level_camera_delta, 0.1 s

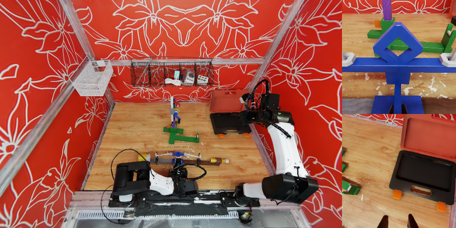R 374 591 490, -19 73 66, 96 0 28, 20. L 32 820 318, 4 31 95, 100 0 -4, 6. Camera 881, -1 76 65, 100 1 0

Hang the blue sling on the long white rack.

R500500500500500500501 L495480536496498498494
